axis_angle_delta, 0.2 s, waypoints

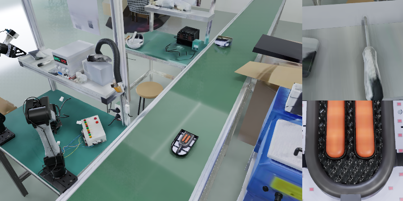R 199 44 30, 21 65 -73, 95 -30 0, 29. L 287 253 454, 85 -10 -52, -12 -99 0, 47. Camera -316 -1040 1018, 67 43 -60, 54 -84 1

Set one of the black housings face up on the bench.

right position: -0.3 0.3 0.2; rotation: 0.88 -0.26 0.41 2.8; gripper: 0.0
left position: 0.0 0.0 0.0; gripper: 4.8
